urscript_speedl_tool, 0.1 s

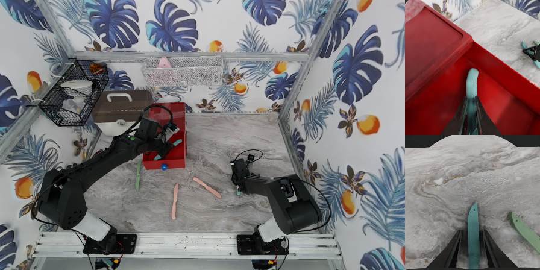R 214 858 431, 26 77 59, 91 1 -41, 39. L -142 694 493, 47 74 48, 71 1 -70, 16. Camera 872, 0 78 63, 100 0 0

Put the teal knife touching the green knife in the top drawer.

speedl(in_tool([0.000, 0.000, 0.000, 0.00, 0.00, 0.00]), a=5) # right
rq_move(150) # right
speedl(in_tool([0.002, -0.001, -0.004, 0.00, 0.00, 0.00]), a=5) # left
rq_move(255) # left
